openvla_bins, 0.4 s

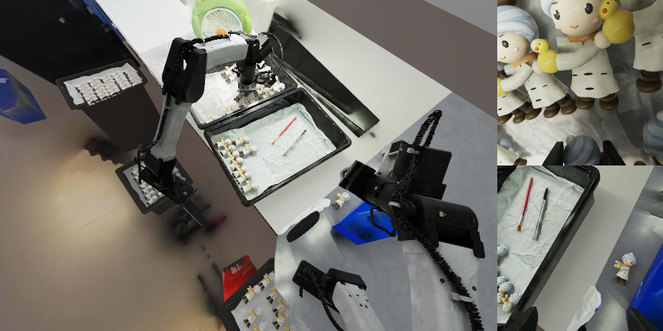R 270 36 536, 2 -17 99, 86 51 7, 70. L -13 -311 894, -6 23 97, 11 97 -22, 30. Camera 721, 0 -45 -90

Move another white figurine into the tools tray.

128 128 128 128 128 128 190 128 128 128 127 128 127 42
